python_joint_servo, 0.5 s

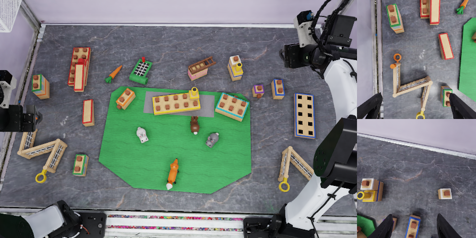R joints -11 112 94 -34 -19 -18, 518 -348 156, 64 20 -74, 25 -97 -4, 58. L joints 30 75 73 -66 12 28, 266 416 196, 41 -1 -91, 1 -100 1, 92. Camera -1 -28 863, 38 3 -93, 3 -100 -2
right.servo_j([-0.189, 1.956, 1.647, -0.588, -0.325, -0.323])
right.gripper.move(0.058)
left.servo_j([0.529, 1.314, 1.271, -1.160, 0.215, 0.483])
left.gripper.move(0.092)

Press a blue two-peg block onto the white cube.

right.servo_j([-0.276, 2.388, 2.142, -0.869, -0.259, -0.494])
right.gripper.move(0.059)
